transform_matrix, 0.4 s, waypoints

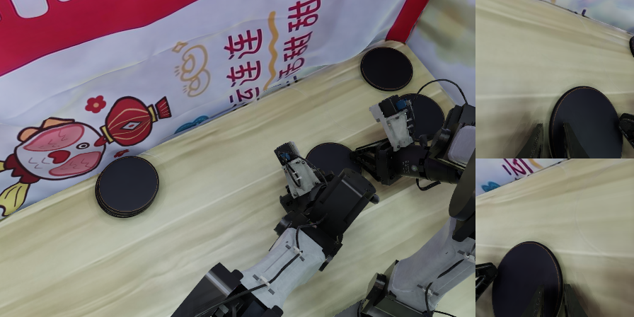R 259 -369 17, 67 41 -62, 14 -89 -43, 21. L 267 -258 17, 67 -37 -65, -11 -91 41, 22. Camera 54 5 817, 35 -19 -92, -47 -88 0
right matrix: 0.727 0.145 0.672 0.259 -0.202 -0.889 0.410 -0.369 0.657 -0.434 -0.617 0.017; gripper: 0.021
left matrix: 0.737 -0.106 0.668 0.267 0.204 -0.907 -0.369 -0.258 0.645 0.408 -0.647 0.017; gripper: 0.022

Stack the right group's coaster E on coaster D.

right matrix: 0.748 0.150 0.646 0.256 -0.209 -0.871 0.444 -0.349 0.630 -0.467 -0.621 0.018
left matrix: 0.767 -0.154 0.624 0.248 0.195 -0.870 -0.454 -0.277 0.612 0.469 -0.637 0.038
